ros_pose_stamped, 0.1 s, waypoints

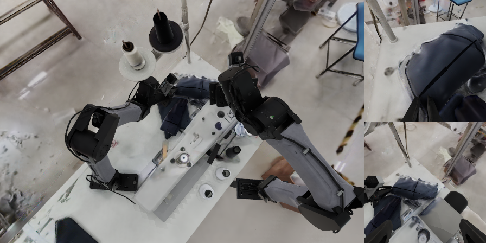R 327 -110 306, 70 10 -71, 14 -99 1, 90. L 417 80 43, 56 -62 -56, -75 -67 -1, 12. Camera 48 5 890, 25 4 -97, 5 -100 -2
right_pose: {position: {x: 0.3265, y: -0.1100, z: 0.3057}, orientation: {x: -0.921, y: -0.068, z: -0.382, w: 0.023}}
right_gripper: {position: 0.0896}
left_pose: {position: {x: 0.4167, y: 0.0800, z: 0.0430}, orientation: {x: 0.805, y: -0.362, z: 0.431, w: 0.188}}
left_gripper: {position: 0.0123}

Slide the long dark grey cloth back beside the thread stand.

right_pose: {position: {x: 0.3271, y: -0.1105, z: 0.3059}, orientation: {x: -0.920, y: -0.067, z: -0.386, w: 0.023}}
right_gripper: {position: 0.0897}
left_pose: {position: {x: 0.4250, y: 0.0760, z: 0.0386}, orientation: {x: 0.815, y: -0.360, z: 0.414, w: 0.186}}
left_gripper: {position: 0.0111}
